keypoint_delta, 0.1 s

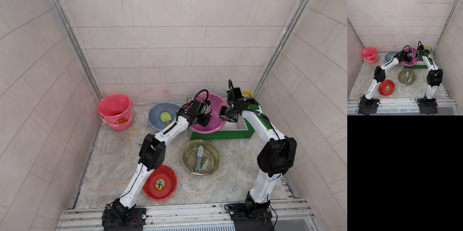R 298 711 587, -8 90 42, -94 -22 28, 12. L 209 756 610, 62 65 45, -71 22 67, 26. Camera 909, 0 76 65, 100 -1 0

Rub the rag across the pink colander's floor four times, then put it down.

R499484493483489522505492515 L485452494519479501483492535
